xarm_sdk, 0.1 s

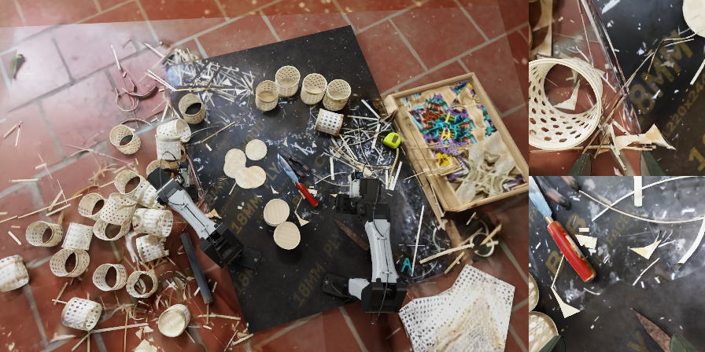R 291 -109 156, 23 31 -92, 27 -93 -25, 71. L 157 446 142, 25 -2 -97, 30 -95 10, 34. Camera -30 97 1423, 25 8 -96, 29 -96 0
right.set_servo_cartesian([291.1, -109.4, 156.5, -165.1, -17.2, 11.8])
right.set_gripper_position(655)
left.set_servo_cartesian([157.4, 446.2, 142.2, 174.1, -13.4, 19.1])
left.set_gripper_position(314)

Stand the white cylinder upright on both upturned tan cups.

right.set_servo_cartesian([287.7, -144.2, 147.9, -169.7, -20.8, 7.6])
right.set_gripper_position(645)
left.set_servo_cartesian([158.2, 450.7, 138.3, 174.4, -13.1, 19.2])
